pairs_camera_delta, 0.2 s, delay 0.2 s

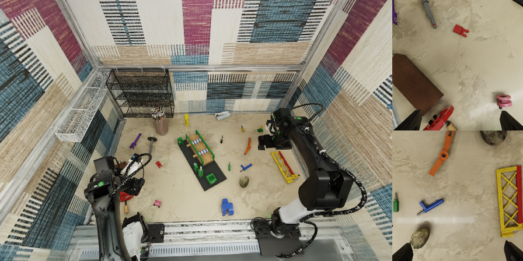R 365 86 826, 0 46 89, 100 -2 1, 94. L -270 214 728, 11 15 98, 91 37 -16, 82. Camera 889, 0 -63 -78

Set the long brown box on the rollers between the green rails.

R: position x=+0 y=+0 z=+0 rotation rx=-0.1 ry=+0.0 rz=+0.0 | L: position x=-26 y=+39 z=+13 rotation rx=-5.1 ry=-13.8 rz=-16.5 grip=+1
